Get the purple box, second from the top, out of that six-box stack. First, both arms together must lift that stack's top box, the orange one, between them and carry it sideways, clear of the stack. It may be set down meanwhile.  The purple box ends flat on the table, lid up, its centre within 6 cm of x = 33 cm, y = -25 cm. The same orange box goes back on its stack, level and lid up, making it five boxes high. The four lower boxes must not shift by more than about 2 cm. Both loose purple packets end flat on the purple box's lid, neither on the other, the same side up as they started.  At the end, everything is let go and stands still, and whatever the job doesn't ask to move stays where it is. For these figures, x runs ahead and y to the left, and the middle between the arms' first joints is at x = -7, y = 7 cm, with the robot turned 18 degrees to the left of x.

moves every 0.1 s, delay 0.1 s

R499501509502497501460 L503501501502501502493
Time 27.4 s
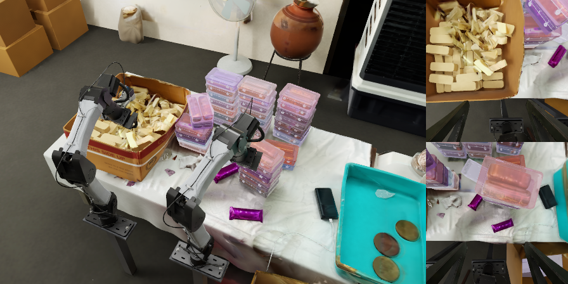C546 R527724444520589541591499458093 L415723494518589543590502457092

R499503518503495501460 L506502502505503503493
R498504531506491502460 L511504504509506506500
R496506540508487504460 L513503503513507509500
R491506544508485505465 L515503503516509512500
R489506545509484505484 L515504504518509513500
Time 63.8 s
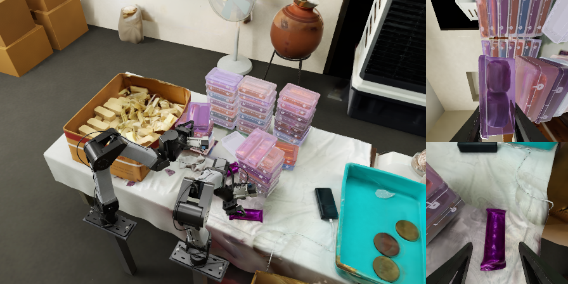C546 R533783433565576496494499400075 L479743513541502591498600499041

R501523499
R500525497
R500521497
R499518497
R499516498
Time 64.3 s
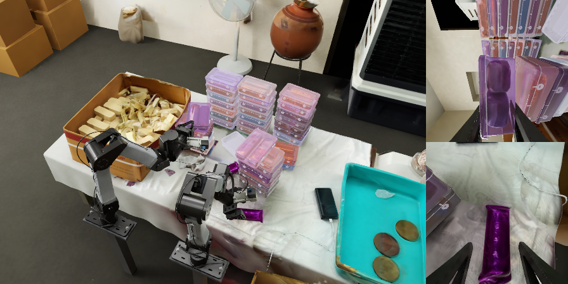C546 R533791434566575496494501400075 L479743513541502591498600499041

R499515498
R499511498498499501495
R499506499498499501495
R499502499499499501490
R499501500499499501490
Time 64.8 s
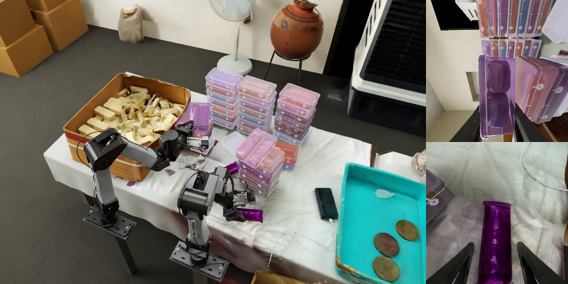C546 R533795434566575496494500400069 L479743513541502591498600499041

R499501500499499501490
R499501500499499501490
R499501500499500501490
R499501500500500501490
R499501500500500501490
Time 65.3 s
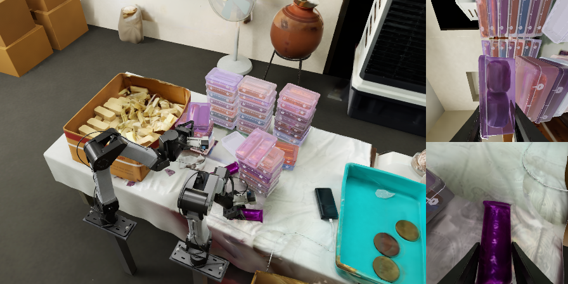C546 R533795433565575496494499400049 L479743513541502591498600499041

R499501500500500501490
R500501500500500501490
R499501500500500501490
R499501500500500501495
R500501500500500501495
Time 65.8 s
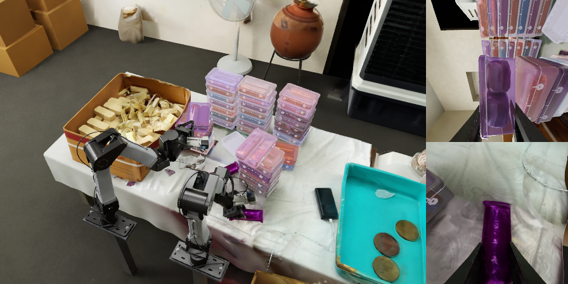C546 R533795433565575496494499400042 L479743513541502591498600499041

R500492501500500501495
R500484500500500501505
R500472503
R502460510505500499500
R505457516508500497500
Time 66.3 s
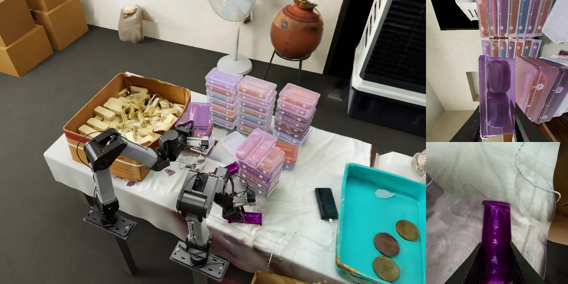C546 R532793429562578490494492401042 L479743513541502591498600499041

R506461516508500496500
R505473512506500496500
R504482510506500497500
R504485509505500497500
R504486509505500497500
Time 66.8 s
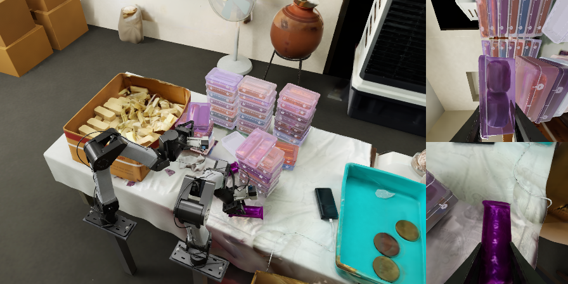C546 R532785431563578492494494400042 L479743513541502591498600499041

R504486509505500497500
R504486510505500497500
R503488508504500497500
R502492504502500498500
R501496501
R501498501
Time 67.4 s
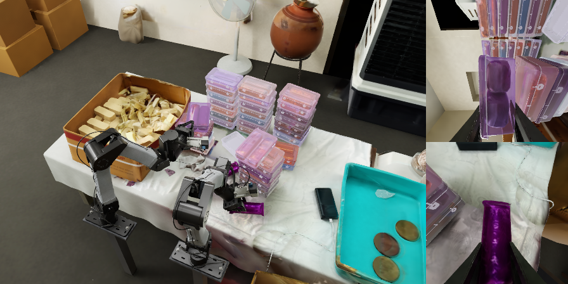C546 R533782433564577495494499400042 L479743513541502591498600499041

R501498501
R501498500
hold
hold
hold
hold
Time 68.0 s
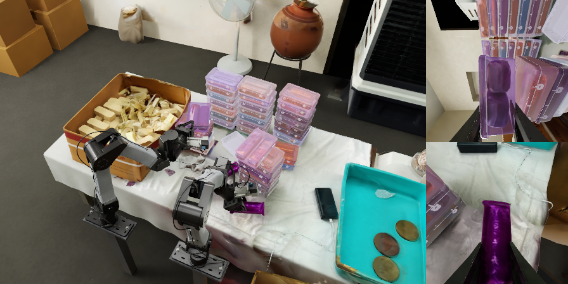C546 R533782433564576495494499400042 L479743513541502591498600499041

R499495495501497499500 L503494493500502499490
R498489491501495498500 L506488486501504499490
R497492479501489497500 L512479478501507499490
R495503466497484497500 L515472473502510498490
R499515459494479499500 L518468471502511497490
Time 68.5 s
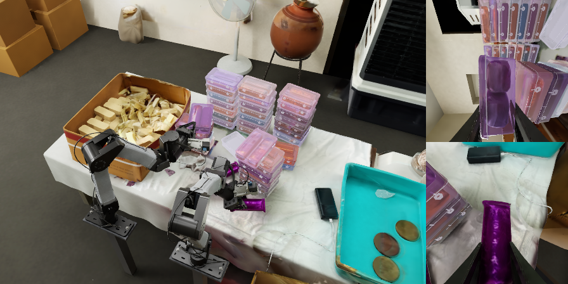C546 R533776431568573504499506400042 L482740508545502589498600499041

R502522460492475501500 L520467470502512497490
R509520465490472505500 L520468469502513498490
R512517472489469508500 L520468468501513498490
R514508483490467508500 L519469467501513498490
R512504491492464508500 L519469466501513498490
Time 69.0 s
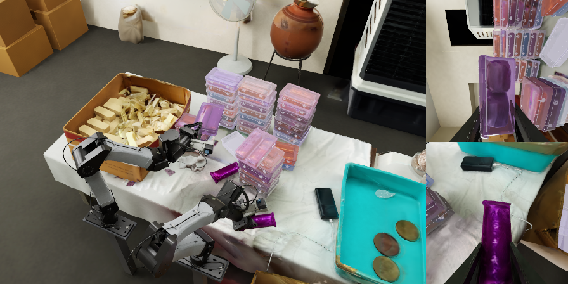C546 R541775411569571512513503401042 L490730496558501581499600500041

R512497497495463506500 L517470466501513498490
R516486500499464503500 L516471465500512498490
R517483499501463501500 L517472464500512498490
R517484497502463501500 L517473463500512498490
R518486496503462500500 L518475464500511499490
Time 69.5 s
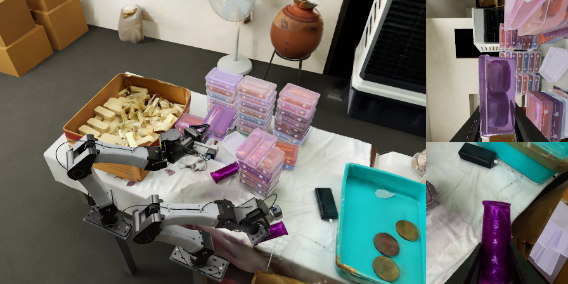C546 R550772399559578520537496407042 L498720482570501571500600499041

R521485495505462498500 L519478464500511499490
R522486493507462496500 L521480464500511499490
R524486491509463494500 L522482465500511500490
R526486490509465493500 L524486466500511500490
R528486488509467491500 L527491466500511500490
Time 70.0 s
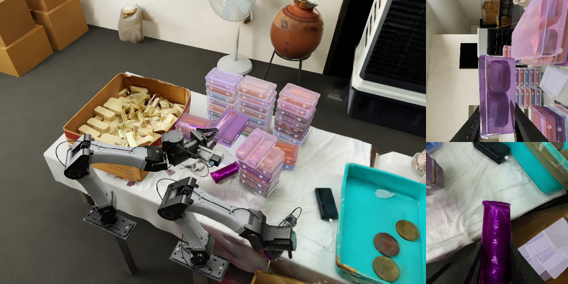C546 R558770387542583538565502424042 L506711466580500560501600499041

R529485487508470490500 L531499467500511502490
R529486486508472490500 L534506466500512503490
R525488491507477490500 L534507466501512503490
R520491494507481490500 L534506466501513503490
R512494502507487492500 L534506465502513502490
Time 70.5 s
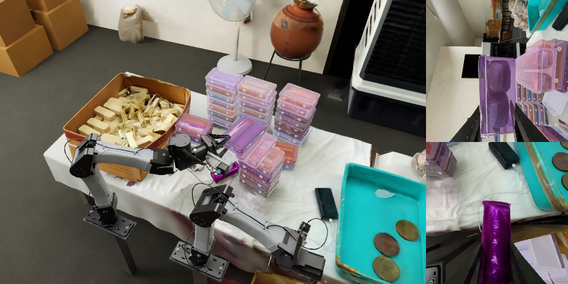C546 R568766377529581550585503447042 L517707452588498548502600499041

R509496506508492493500 L534508465502513502490
R505498509509495496500 L534512464503513503490
R504498509509497497500 L535514465503513503490
R504499509509498498500 L534516466503513502490
R505499509509499498500 L534518467503513502490
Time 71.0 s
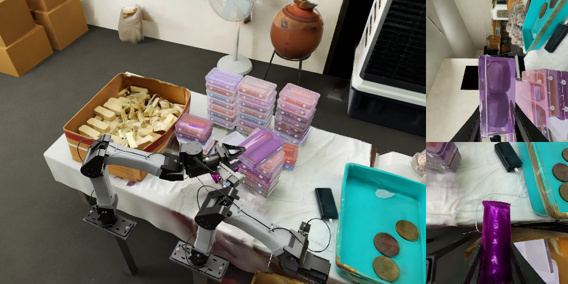C546 R569765376528581552589498454042 L530708439594498534502600500041

R504499508509500498500 L534524468504513504490
R503497506507500498500 L534528470504513504490
R502497505505500498500 L533532473503512505490
R501499504 L531536476503512506490
R500500502 L529539480503511506490
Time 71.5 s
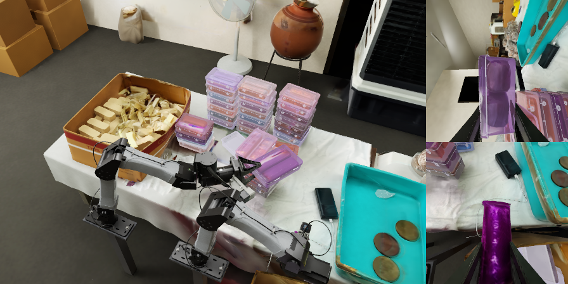C546 R570764378529576558589500455042 L542716428598501520499600501041

R499501501 L528541483503510506490
R499502500 L526544487502510507490
R499502500 L524546490502509507490
R499502500 L522547494501508507490
R498502500 L520547498501508507490
